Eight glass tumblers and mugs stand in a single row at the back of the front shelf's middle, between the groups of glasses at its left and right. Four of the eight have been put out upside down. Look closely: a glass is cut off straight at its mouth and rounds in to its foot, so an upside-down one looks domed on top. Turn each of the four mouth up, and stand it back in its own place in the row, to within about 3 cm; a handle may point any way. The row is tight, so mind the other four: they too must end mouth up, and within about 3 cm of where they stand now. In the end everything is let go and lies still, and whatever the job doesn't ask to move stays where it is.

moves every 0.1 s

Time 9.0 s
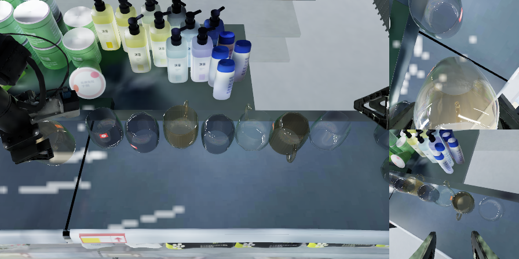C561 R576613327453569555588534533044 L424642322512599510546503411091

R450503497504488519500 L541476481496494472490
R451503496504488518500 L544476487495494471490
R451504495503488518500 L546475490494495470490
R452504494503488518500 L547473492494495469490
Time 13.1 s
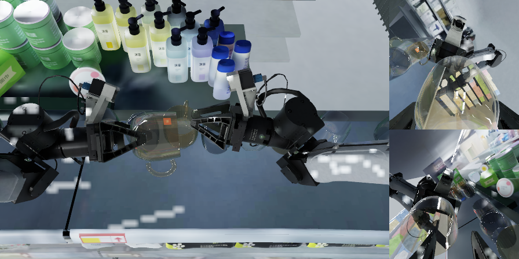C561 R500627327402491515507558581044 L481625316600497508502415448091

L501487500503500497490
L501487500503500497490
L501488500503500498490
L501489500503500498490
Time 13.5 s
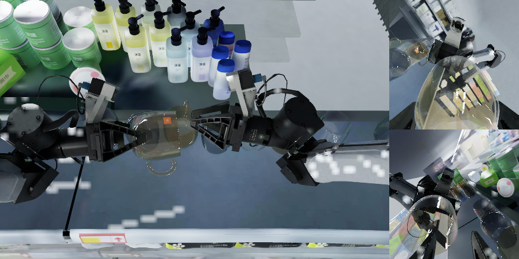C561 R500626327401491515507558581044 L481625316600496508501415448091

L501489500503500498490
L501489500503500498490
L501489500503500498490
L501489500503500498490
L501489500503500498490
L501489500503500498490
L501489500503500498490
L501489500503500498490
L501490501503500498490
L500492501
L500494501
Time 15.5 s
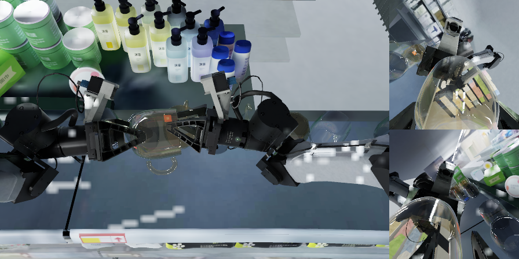C561 R487627325401492513506560580044 L481623316600495508500416446091

R486501504 L500497501
R495500504
R499500503
R500500502502501500460
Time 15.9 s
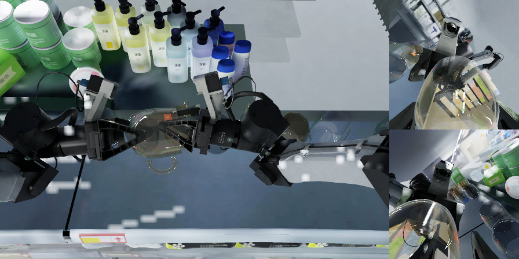C561 R485627326401492515507560579032 L481622316599495508500416445091

R500500501502500500460
R500501501502500500482
R501502500505500499488 L500499498497501500490
R501502499506500499489 L500499499496501500490
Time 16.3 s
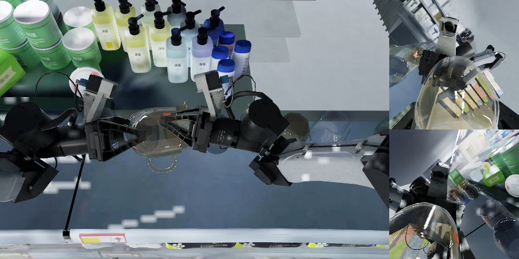C561 R485627326402491517507564576012 L481622316599495509501418442091

R500502499507500499490 L500499499496501500490
R500502499507500499490 L500499499496501500490
R500502498507499498490 L500499499496501500514
R500502498507499498490 L500499498496501500500
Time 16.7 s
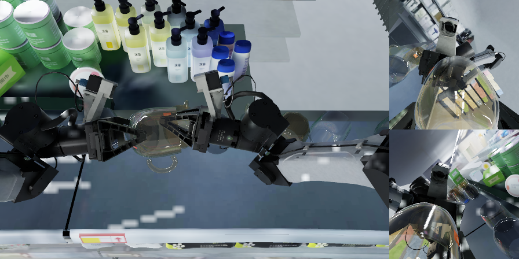C561 R485627326402491516507564577012 L481622316599495509501417444091

R500502498507499499490 L500499499496501500500
R501502500505500499490
R501502500504500499490
R501502501503501499490 L500500498503501500500
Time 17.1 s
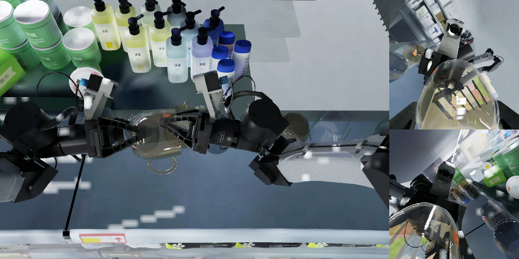C561 R485627326402491515506561579011 L481622317599495510500414449092

R503502501503501499490 L496500498504501500500
R505501501503501500490 L492501498504501500500
R511501502 L479502497504501500500
R517502502 L467504495504501501500
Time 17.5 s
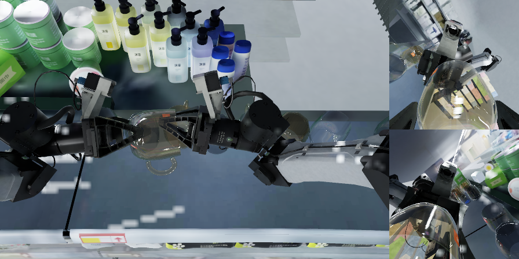C561 R484626325402490514505560580011 L479620317599493509499416446092

R518505501501500497490 L457509495502500502500
R519505502501501495490 L456518491500502504500
R514499498504500490490 L464532490497503512500
R510494493507498485490 L470536490498504518500
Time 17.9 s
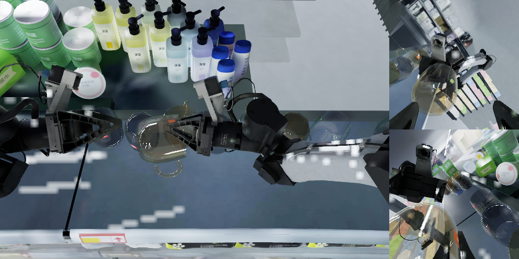C561 R487637326401507516516565574011 L466618317599497511503415447092

R508485490512496483490 L474529488508505521500
R505473490517495485490 L476519490520507521500
R501465493519494487490 L476510495530508520500
R498463496520494487490 L476508499535509519500
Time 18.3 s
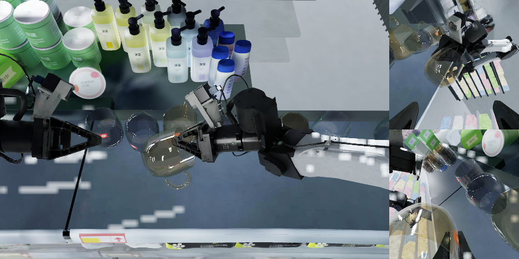C561 R491645323408536512533559574011 L457624313597523506523415453092

R496464494520493487490 L476511502535510520500
R494467494519493486490 L476515505533509522500
R494469496518493486490 L476520508530508523500
R494469498518493486490 L475526509525508525500
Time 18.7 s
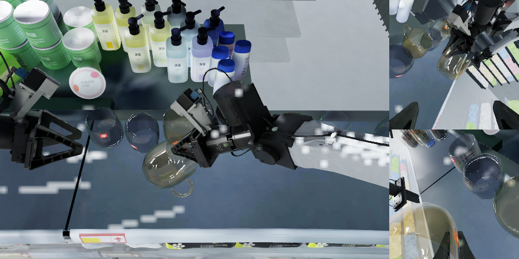C561 R491648320420560508542544579011 L450622311590543507536436432092

R493472500517493486490 L473529508520507526500
R493479500515493485490 L472529507518506527500
R492488501513494483490 L471529506516506528500
R493497500510495481490 L470528504514505528500
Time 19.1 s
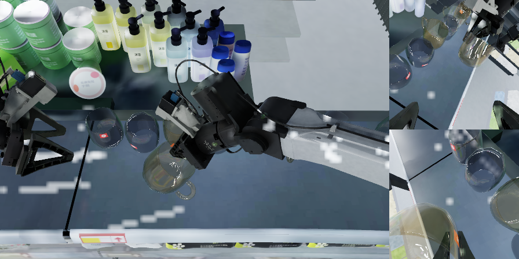C561 R491646317437577510545526585011 L443626312577563513546459421092

R494500501509495481490 L468525503513505528500
R493499502509495481490 L468524502512505528500
R492497502510495482490 L469523502511505529500
R492497502509495482490 L471523500510505529500
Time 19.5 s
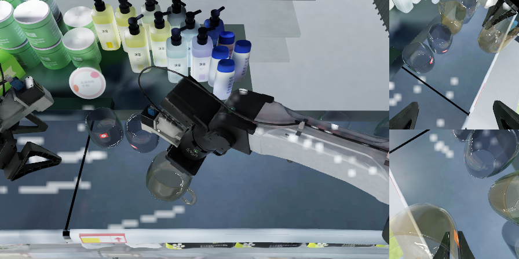C561 R491651315460591511546510588011 L435628313558578522553484417092

R493499502508496481490 L477521499507505525500
R494501503508496481490 L483519498504505520500
R494507506508497487490 L488518497500504514500
R495513507507497493490 L492517496497504509500
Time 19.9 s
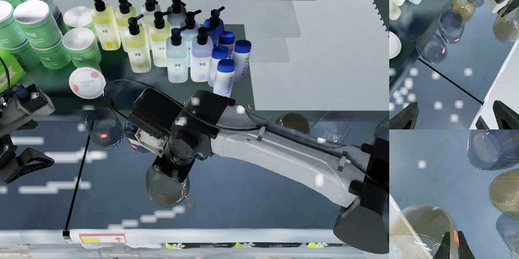C561 R490654313480597514543496590011 L431629313546584528554499416092

R498507506504498497490 L495516495496504506500
R499507505503499500490 L497515495496504505500
R497507504502499502490 L498515495496504504500
R498510502 L499514494496504504500
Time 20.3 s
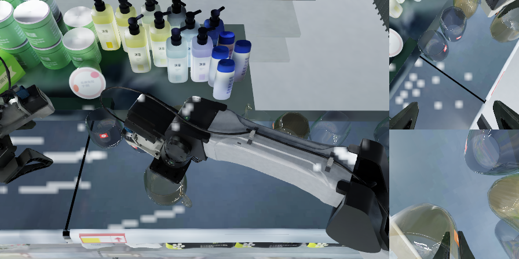C561 R488658315482597517543492590011 L430630314543585529554501416092

R504514498 L499514494495504503500
R504511498 L499515494495504503500
R503509498 L499515495495504503500
R502509499 L499515495495504503500
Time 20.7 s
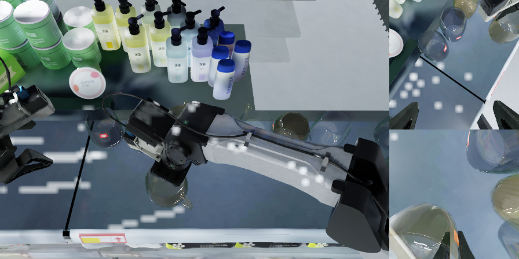C561 R488662315482597517543492590011 L430630313543585529554501416092

R503510498 L499515495495504503500
R504511498 L499515495495504503500
R503510498 L499515495495504503500
R503506498 L499514495495504503500
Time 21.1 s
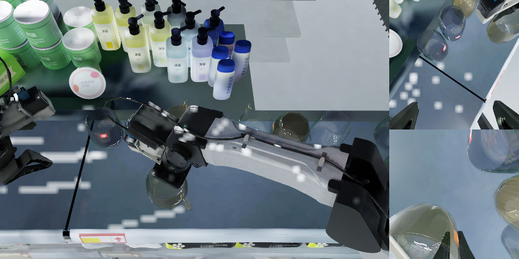C561 R489664315482597517543492590011 L430630313543586529553501415092

R503504498 L499513496495503502500
R503504498 L499510497496502502500
R502502498 L499509497497501501500
R502502498 L500508497
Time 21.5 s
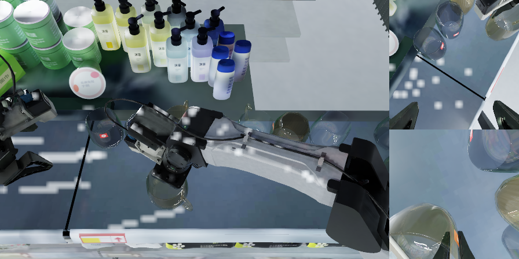C561 R489665315482597517543492590011 L430631313543587526551501414092

R502502499 L500507498
R502502499 L500508497
R502502499 L500507498
R502502498 L499507498
R502502498 L500508497
R502502499 L500507497
R502502499 L500507497
R502502499 L499507498
R502502499 L499507498
R502502498 L500507497
R502502498 L500507497
R502500499 L500507498
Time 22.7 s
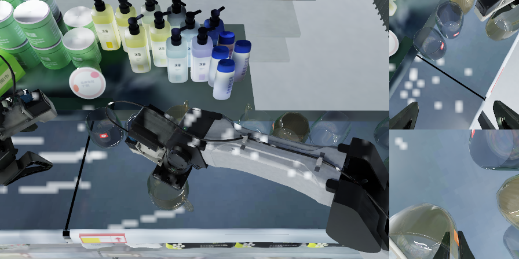C561 R489666315483597517542492590011 L430631313543587526551501414092

R501498499 L500508498
R501497499 L500507497
R501497499 L499507497
R500496500 L500507498
R500496500 L500507498
R500496500 L500507497
R500496500 L500507497
R500496500 L500507498
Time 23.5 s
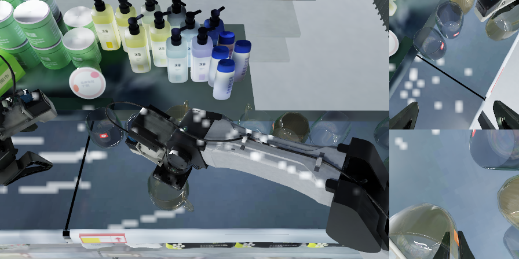C561 R489666315483597517542492590011 L430631313543587526551501414092

R500499500 L499508498
R501501500 L500507497
R501503500 L500507497
R502505500 L500507497
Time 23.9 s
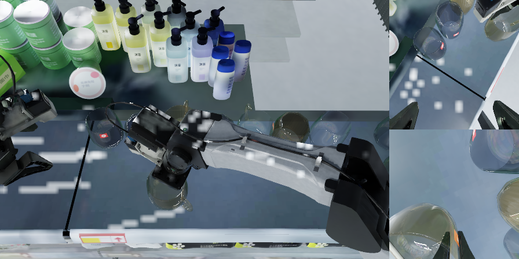C561 R488666315482597518542492590011 L430631313543587526551501414092

R504505499500500499524 L500507498
R505504498499500499524 L499507498
R505504498499500499517 L500507497
R503501499 L500507498
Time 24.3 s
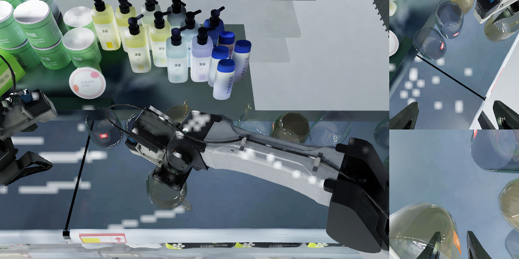C561 R489667315482597517542492590033 L430631313543587526551501414092

R503500499 L500507498
R503500499 L500507498
R503496499500500500500 L500507498
R503492499501500501500 L500507497
R502477499503500504500 L499507497
R502462500504500507500 L499506497
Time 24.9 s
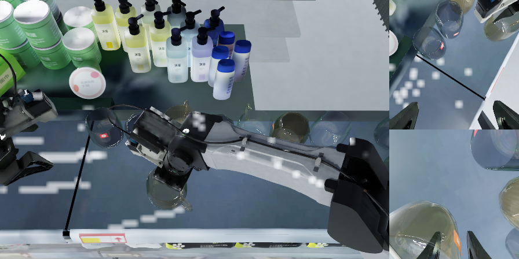C561 R489666315481597518542492590033 L430632313543587525551500414092

R500456500505500509500 L499506497
R500451500506500510500 L501506497498500501500
R502452500505500509500 L503507497497499502500
R503458499504500508500 L504506498497498503500
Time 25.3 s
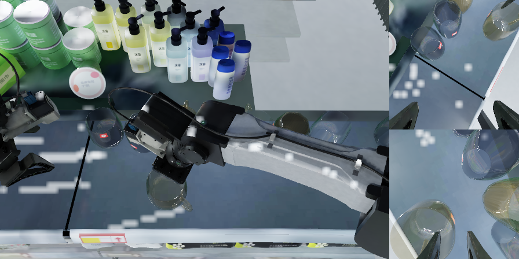C561 R488652315471593523543491590033 L431632312542587524550500413092

R503461499504499508500 L514507499496495505500
R504463499504500507500 L524507500496493507500
R512472498503499507500 L532506502496490508460
R520480498502498507500 L534503506497487508460
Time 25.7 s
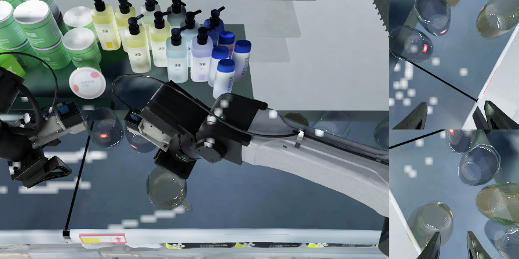C561 R489643315463589527543491590033 L440637309534592517549498413062

R532485495501497507500 L536498509499485508472
R540485497500497507500 L537497510500485508490
R544484496500497507500 L538497510501485508495
R543484495500496508500 L537498510500484508500
